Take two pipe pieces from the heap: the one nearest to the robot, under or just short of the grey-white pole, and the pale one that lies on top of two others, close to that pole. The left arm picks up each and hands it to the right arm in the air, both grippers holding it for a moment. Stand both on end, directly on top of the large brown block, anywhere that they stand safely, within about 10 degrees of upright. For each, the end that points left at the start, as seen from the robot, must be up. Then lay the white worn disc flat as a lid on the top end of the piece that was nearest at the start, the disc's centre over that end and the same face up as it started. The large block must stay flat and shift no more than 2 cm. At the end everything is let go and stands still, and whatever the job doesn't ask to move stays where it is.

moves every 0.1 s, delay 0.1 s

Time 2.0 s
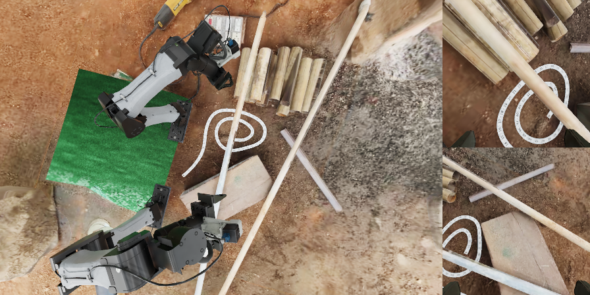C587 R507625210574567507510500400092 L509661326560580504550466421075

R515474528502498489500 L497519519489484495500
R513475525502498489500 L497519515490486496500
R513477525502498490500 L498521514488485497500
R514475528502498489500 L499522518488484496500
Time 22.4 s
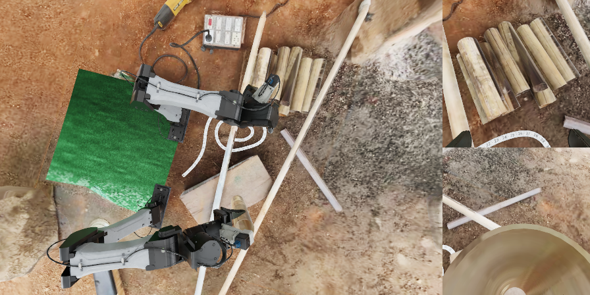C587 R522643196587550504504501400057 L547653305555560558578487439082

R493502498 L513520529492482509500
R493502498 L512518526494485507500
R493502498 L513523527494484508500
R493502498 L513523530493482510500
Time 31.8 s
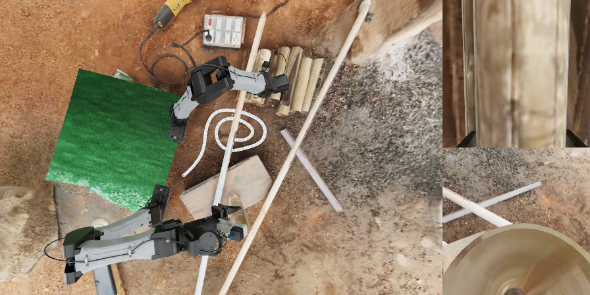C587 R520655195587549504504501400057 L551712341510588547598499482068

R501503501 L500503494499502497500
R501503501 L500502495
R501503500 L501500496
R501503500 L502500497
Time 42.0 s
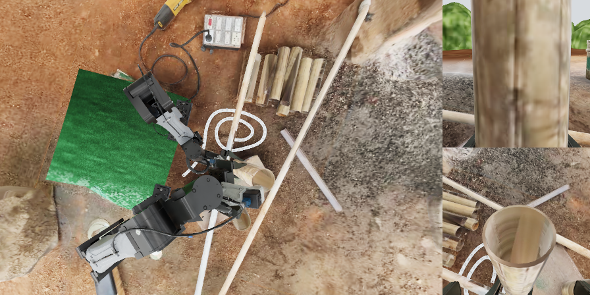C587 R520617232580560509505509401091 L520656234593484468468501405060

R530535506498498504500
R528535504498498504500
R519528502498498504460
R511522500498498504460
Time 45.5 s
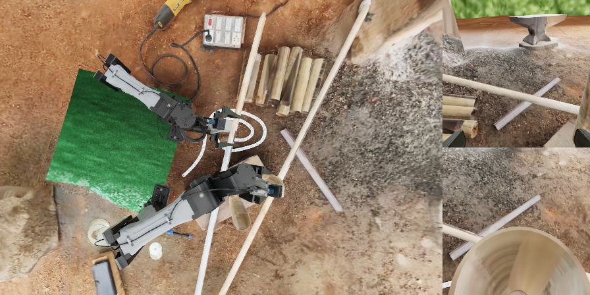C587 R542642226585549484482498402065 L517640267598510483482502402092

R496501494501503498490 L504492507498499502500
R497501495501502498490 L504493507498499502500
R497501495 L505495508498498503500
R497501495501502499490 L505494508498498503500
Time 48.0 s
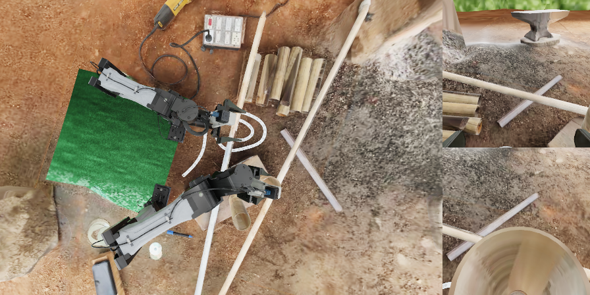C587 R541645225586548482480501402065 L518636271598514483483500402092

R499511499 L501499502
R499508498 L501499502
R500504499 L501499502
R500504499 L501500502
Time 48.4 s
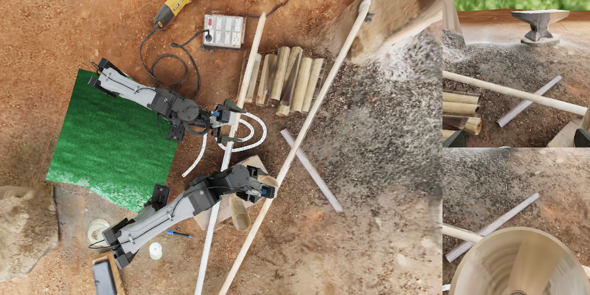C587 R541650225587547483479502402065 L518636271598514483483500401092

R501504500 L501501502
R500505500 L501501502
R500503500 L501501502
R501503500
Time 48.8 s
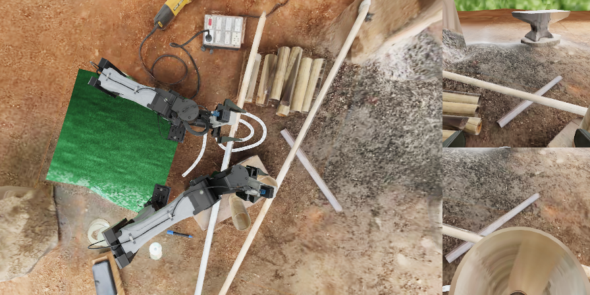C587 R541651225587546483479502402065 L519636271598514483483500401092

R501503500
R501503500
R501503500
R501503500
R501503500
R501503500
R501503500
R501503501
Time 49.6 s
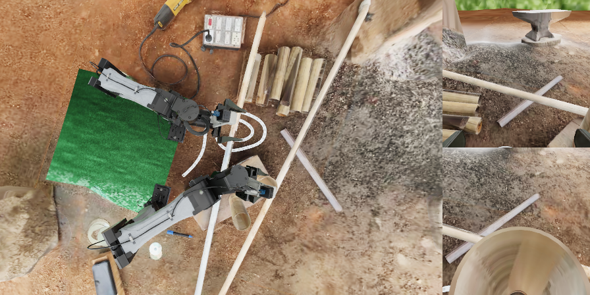C587 R541651225587546483479503402065 L519636271598514484484499401092

R501503501
R501503501
R501503500
R501503500500500501528
R501503501500500501528
R501503501499500501522
R500503501
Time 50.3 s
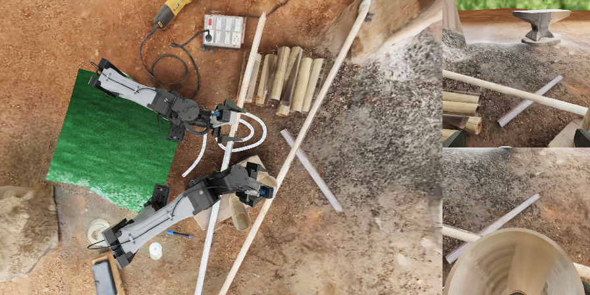C587 R541650225587545483479503402091 L519636271598514484484499401092

R501503501
R501503501
R492493503
R483482504
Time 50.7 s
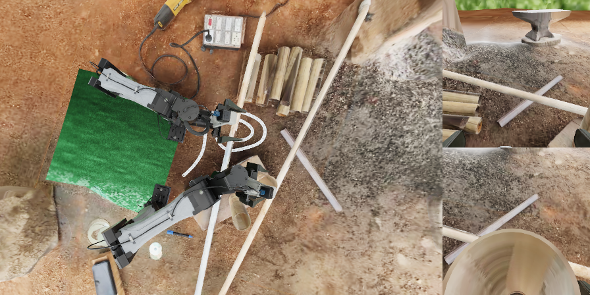C587 R540651224587545482478502402091 L519636271598514484484499401092

R472466506
R467449509503499497500
R464440505505501495500
R463442501505502496500
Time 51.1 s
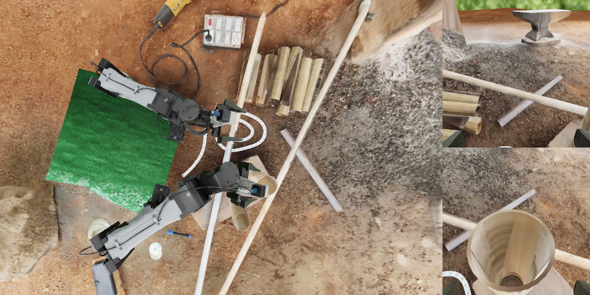C587 R531643225586548482480498402091 L519636271598514484484499401092

R465454491505505497500
R469465485505507498500
R472473481505508499500
R474480476505509499500
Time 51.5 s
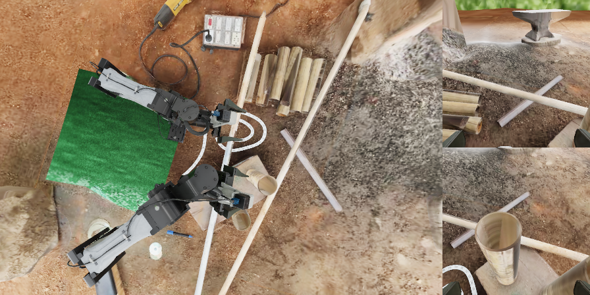C587 R518631221585548479477499403091 L519636271598514484484499401092

R475485472506510499500
R475489467506510500500
R483494476505508500500
R485499474504509501500
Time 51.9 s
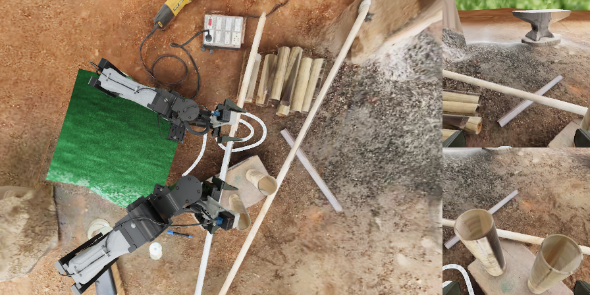C587 R509625213583549475469503405091 L519636271598514484484499401092

R483505469503510504500
R480507462502511505500
R485504472503509503500
R484505473503509503500
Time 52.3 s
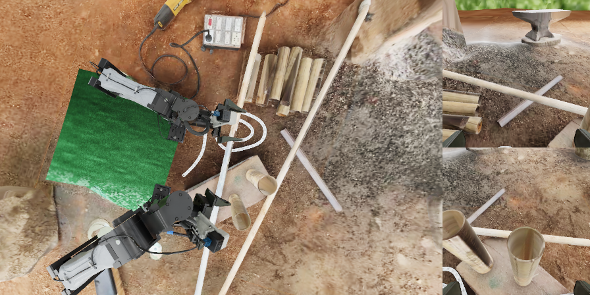C587 R503624203580551468461505408091 L519636271598514484484499401092

R482509471502509505500
R479510465503511505500
R485507474503508504500
R484509476503508504500
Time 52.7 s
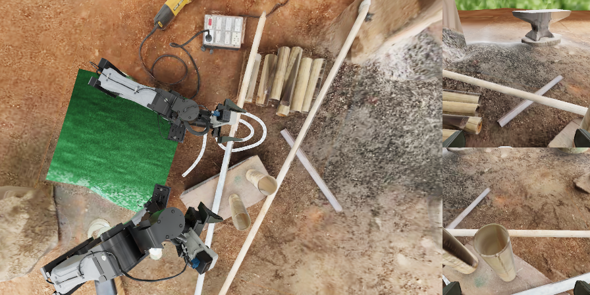C587 R497624192576553462451506413091 L519636271598514484484499401092

R481514475503508506500
R477517470504509507500
R483513479504506505500
R482515481505506505500
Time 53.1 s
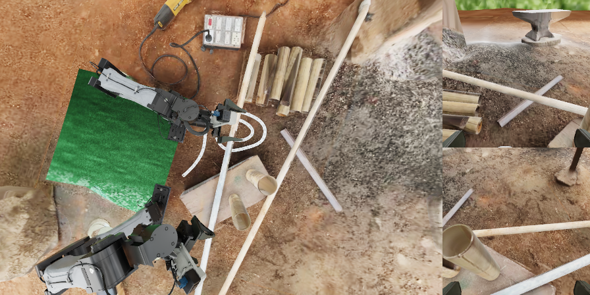C587 R490625182570555455443507418091 L519636271598514484484499401092

R480520479504506507500
R476523475505508508500
R483518484504505506500
R482520485504505507500
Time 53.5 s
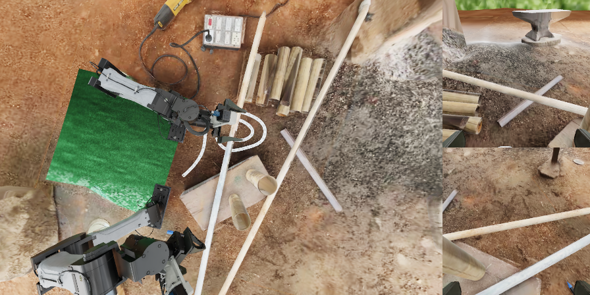C587 R483628173565557450434509425091 L519636271598514484484499401092

R480524482504505508500
R475527478504507509500
R482521487504503507500
R483523489504502507500
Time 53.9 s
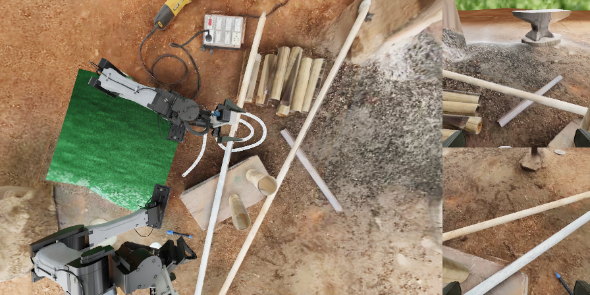C587 R475632165558560445426509433091 L519636271598514484484499401092

R481528487504503508500
R477531483505504508500
R486523491504501507500
R486524493505500507500
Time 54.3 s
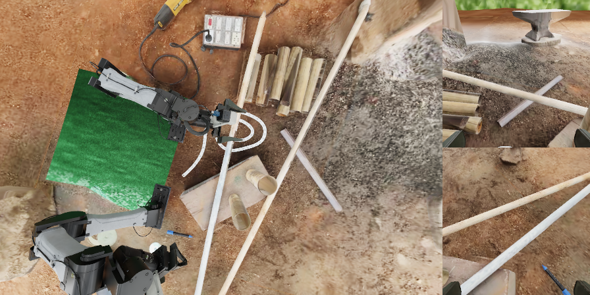C587 R466639158550563440419509441091 L519636271598514484484499401092

R485527490505501507500
R478531486506503507500
R487524494505498505500
R489524495506496505500
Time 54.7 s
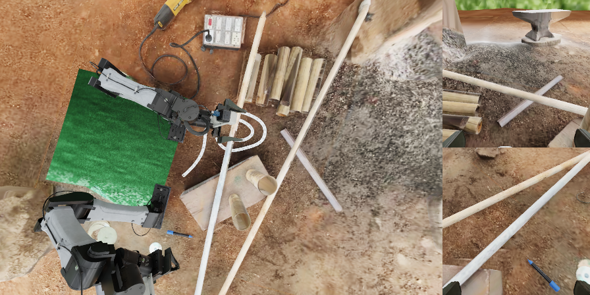C587 R458645152540566437413507451091 L519636271598514484484499401092

R487527492506497505500
R482531488506500505500
R492523495506495503500
R494522494506494503500
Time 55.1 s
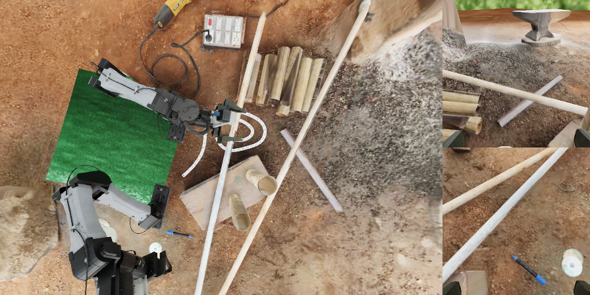C587 R449652147531569435408504461091 L519636271598514484484499401092

R491524490506496502500
R485529486506499502500
R493521492505495501500
R493521491505495500500
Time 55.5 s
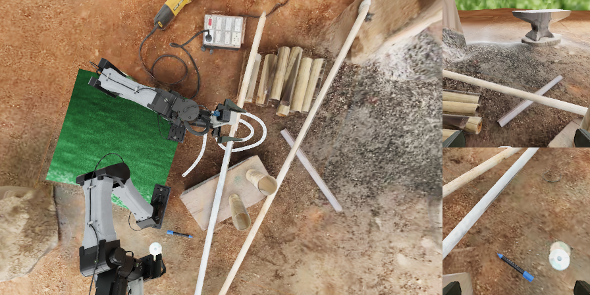C587 R442659142523572435405501468091 L519636271598514484484499401092

R490523487505497500500
R484529483507500500500
R491523489506498499500
R491523488506499499500
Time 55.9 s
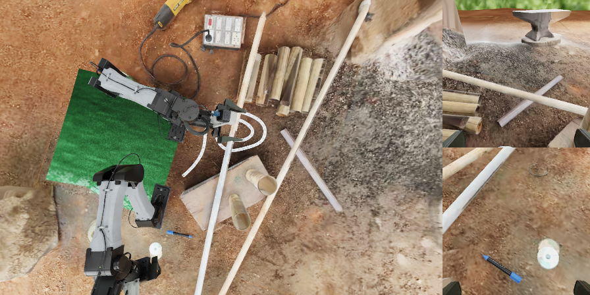C587 R435666136517574435403499474091 L519636271598514484484499401092

R487524485505500499500
R481530481506503499500
R488525488506501498500
R490525490506501498500
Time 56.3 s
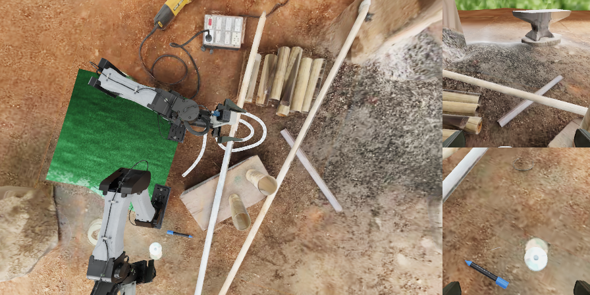C587 R428672130510576436402497480091 L519636271598514484484499401092

R487527488505503499500
R482535486506505499500
R487529492507504498500
R490533497507505499500
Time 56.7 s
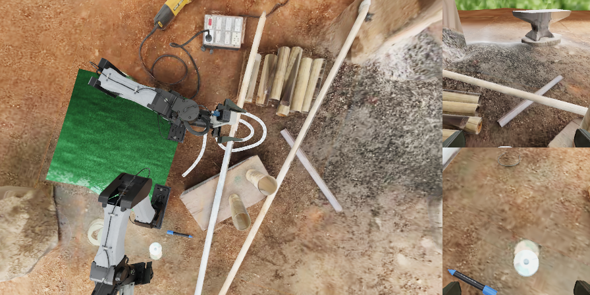C587 R423680125506577437401496486091 L519636271598514484484499401092

R491538497505507500500
R489547499507509500500
R493537503508508499500
R497536505507507498500
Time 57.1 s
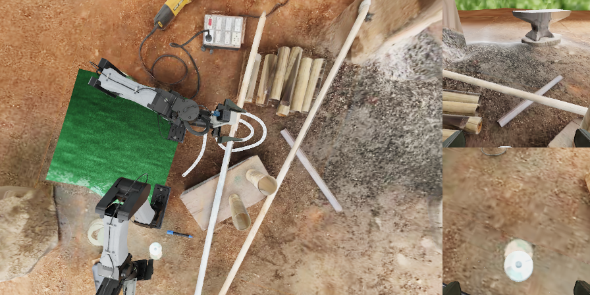C587 R419690123499579438401493492091 L519636271598514484484499401092

R499533504505506498500
R501538506506505498500
R503534507506504498500
R503527506506503498500
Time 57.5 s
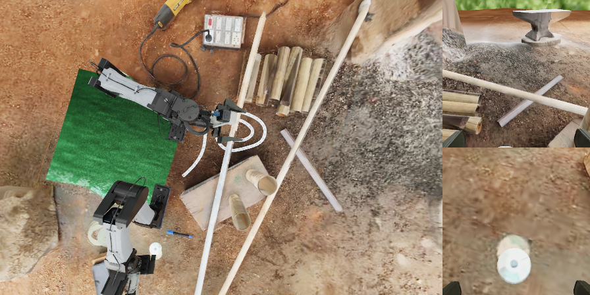C587 R417699123494579440400491499091 L519636271598514484484499401092

R503523505505502497500
R504521504504501497500
R505519505505500496500
R505518505505500496500
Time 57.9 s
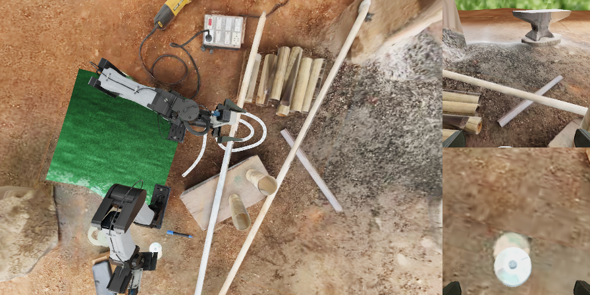C587 R417705123492580440400491501091 L519636271598514484484499401092

R505517504504500497500
R505517504504500497500
R505517505504499497500
R505514505504499496500
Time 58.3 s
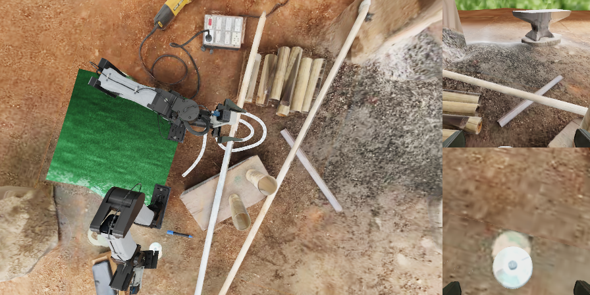C587 R416708123492580441400491501091 L519636271598514484484499401092

R505511505504499496500
R506509504504499496500
R506508504504499497500
R506507504503499497500
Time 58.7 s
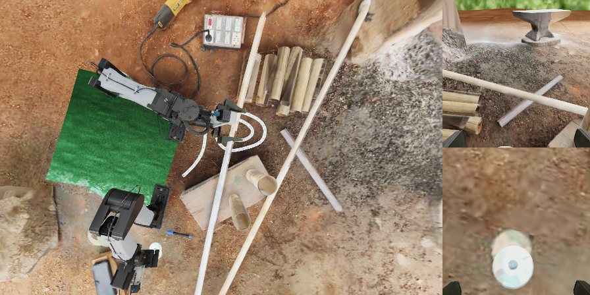C587 R416709123492580441400491501091 L519636271598514484484499401092

R505507504503499497500
R505507504503499497500
R505507503503499497500
R505507503503499497500
R505507503503499497500
R505507504503499497500
R505507504504499497500
R505507504504499497500
R505507504503499497500
R504519504503499497494
R504530506504499496494
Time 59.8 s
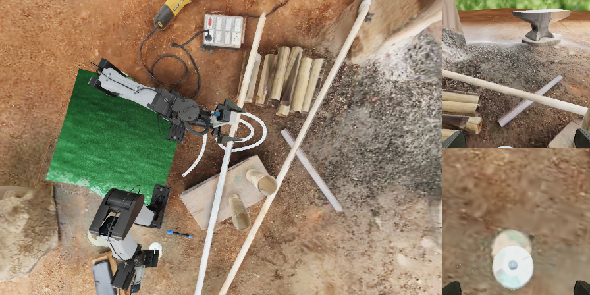C587 R416709123491580440400490502090 L519636271598514484484499401092

R504544510506499496500
R504547512506499496500
R504536512506499496500
R504532513507499496500
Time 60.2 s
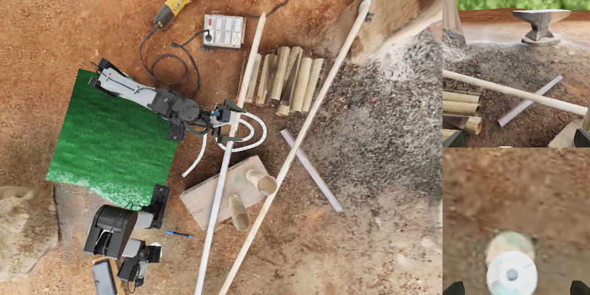C587 R416719123491579440400490502086 L519636271598514484484499401092

R503527509505499497500
R504524509505499496500
R504523511506499496500
R504520508504499497500
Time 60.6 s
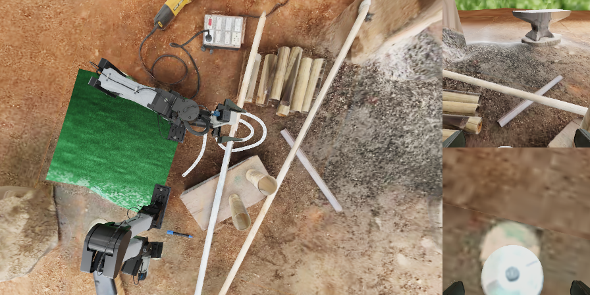C587 R416726124491580441401490503086 L519636271598514484484499401092

R505517508504498496500
R505517510505498496500
R505516507504498496500
R506517507504498496500
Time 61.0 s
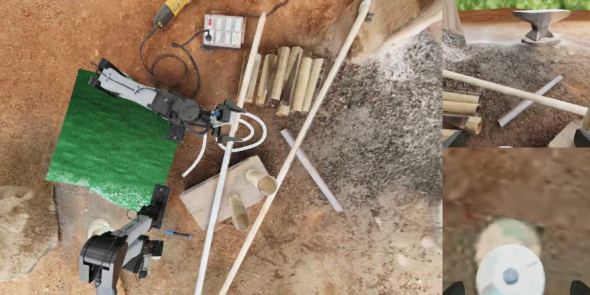C587 R415729124490580441401490503086 L519636271598514484484499401092

R506518508505498496500
R506517509505498496500
R506517508504498496500
R506514508504498496500
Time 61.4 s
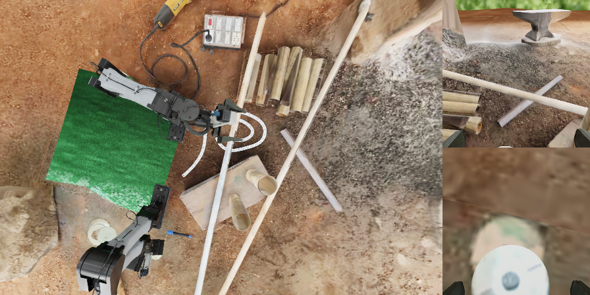C587 R415732124490580441401490503086 L519636271598514484484499401092

R506512509505498496500
R506509508504498496500
R506509508504498496500
R506509508504498496500
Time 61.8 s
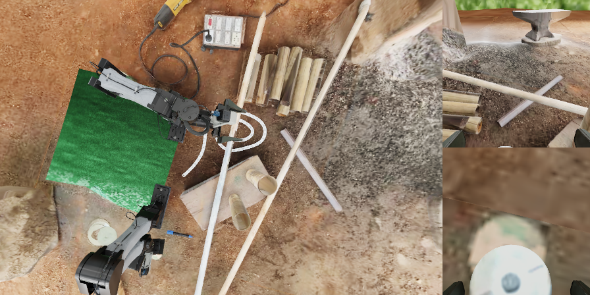C587 R415733124490580441401490503086 L519636271598514484484499401092

R506509508504498496500
R506509508504498496500
R505508508504498497500
R505508508504498497500
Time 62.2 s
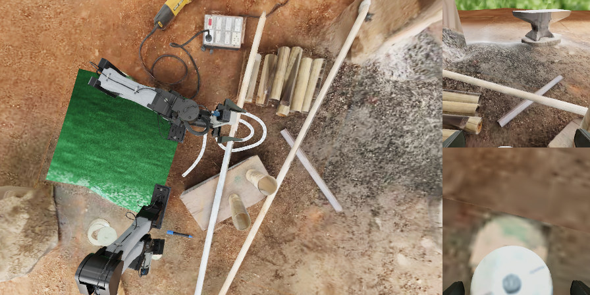C587 R415733124491580441400491503086 L519636271598514484484499401092

R505508508504498497500
R505508508504498498500
R505508508504498498500
R505508508504498498500
R505508508505498498500
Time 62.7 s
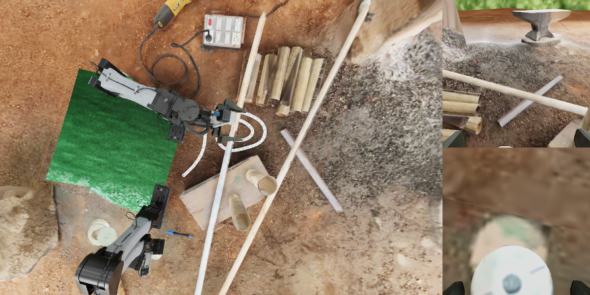C587 R415733124491580440400492503086 L519636271598514484484499401092

R505509509504498498500
R506511509504498498500
R506511510505498498495
R506511510506499498495
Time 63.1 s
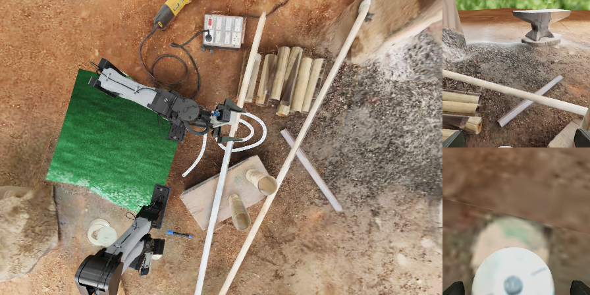C587 R416733123492579439400492502085 L519636271598514484484499401092

R505511511506499498490
R503511511506500499490
R502511511506500499490
R502511511506500499490
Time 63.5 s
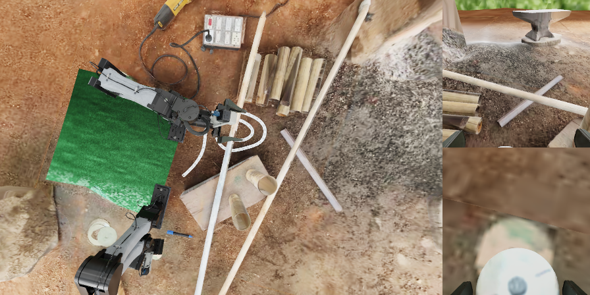C587 R416733123494579439400493501072 L519636271598514484484499401092

R502511511506500500490
R502511511506500500490
R501511512506500500490
R501511512507501500495
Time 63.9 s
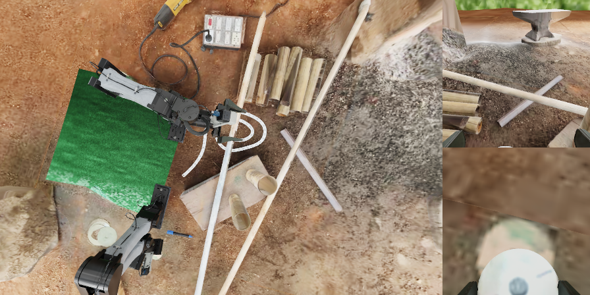C587 R417733123494579439400494501065 L519636271598514484484499401092

R501511512507500500495
R501498512506500500495
R502486512506500500505
R504469507503496500500
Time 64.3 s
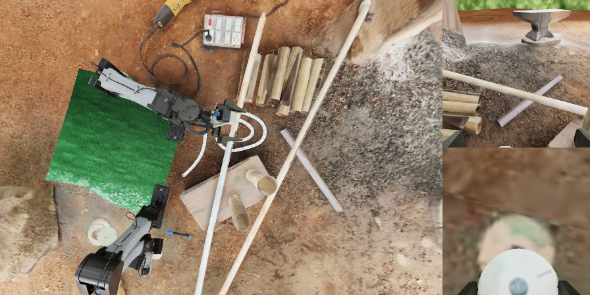C587 R417733125495582442400494501065 L519636271598514484484499401092

R504455497498493500500
R506438487494487500500
R508425482491483499500
R514419485490479498500
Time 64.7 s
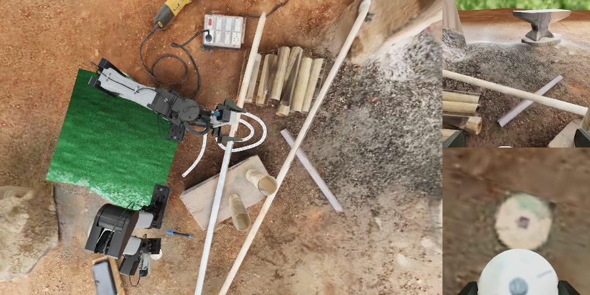C587 R418721131498586449400494495065 L519636271598514484484499401092

R519419488490477497500
R528422495491476496500
R534425500491476496500
R542429507491476496500
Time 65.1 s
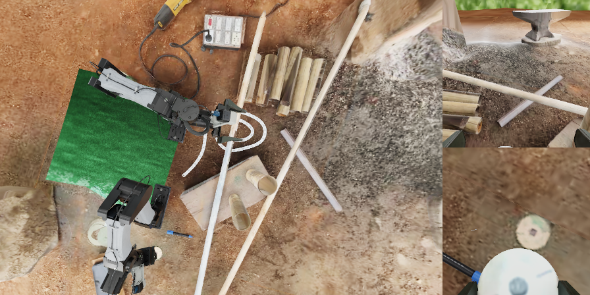C587 R423698131509584447403496477065 L519636271598514484484499401092

R548433511492476495500
R551437516494477495500
R552440519495479494500
R552442521496481494500
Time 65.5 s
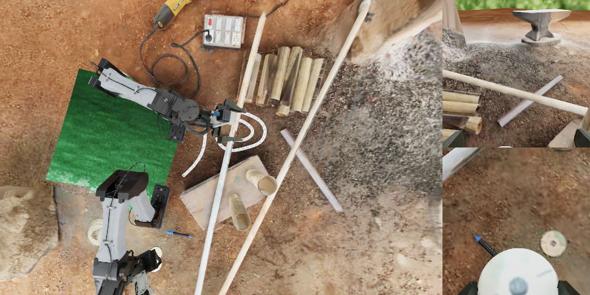C587 R436679137525582448412496452065 L519636271598514484484499401092

R550443523497484494500
R547444524498486495500
R545446525500488496500
R543448524501489496500
